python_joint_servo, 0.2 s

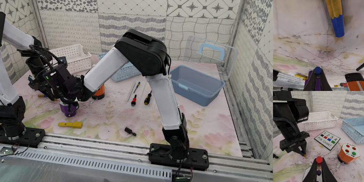R joints 85 109 63 17 51 23, 179 155 155, 82 47 -32, 49 -87 -1, 10. L joints 2 90 48 -55 17 -66, 215 265 41, -12 -31 -94, 94 -34 -1, 10. Camera -486 -237 638, 80 13 -59, 16 -99 0
right.servo_j([1.479, 1.898, 1.105, 0.293, 0.891, 0.406])
right.gripper.move(0.010)
left.servo_j([0.042, 1.573, 0.844, -0.961, 0.295, -1.158])
left.gripper.move(0.010)

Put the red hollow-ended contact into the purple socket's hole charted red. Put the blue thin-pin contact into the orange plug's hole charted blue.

right.servo_j([1.487, 1.947, 1.064, 0.366, 0.898, 0.393])
right.gripper.move(0.000)
left.gripper.move(0.000)
